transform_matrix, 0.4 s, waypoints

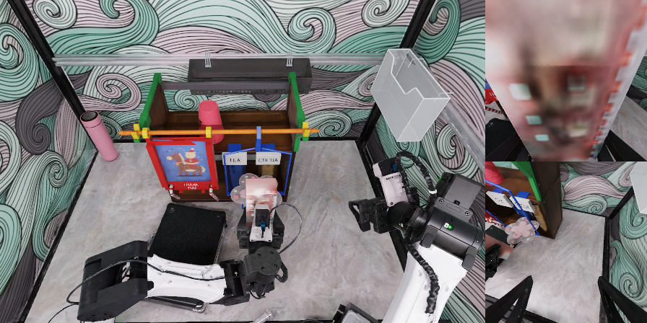R 226 -349 323, 75 20 -63, 27 -96 0, 93. L 251 -95 235, 100 -2 -2, -2 -100 -2, 71. Camera -127 -54 880, 65 0 -76, -1 -100 -1
right matrix: 0.609 0.267 0.747 0.226 0.172 -0.964 0.205 -0.349 0.774 0.004 -0.633 0.323; gripper: 0.093
left matrix: 0.018 -0.024 1.000 0.251 -0.016 -1.000 -0.024 -0.095 1.000 -0.015 -0.019 0.235; gripper: 0.071

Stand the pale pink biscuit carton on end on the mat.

right matrix: 0.610 0.267 0.746 0.226 0.171 -0.964 0.205 -0.349 0.774 0.002 -0.633 0.323; gripper: 0.094
left matrix: 0.020 -0.017 1.000 0.316 -0.018 -1.000 -0.017 -0.097 1.000 -0.018 -0.021 0.225; gripper: 0.065
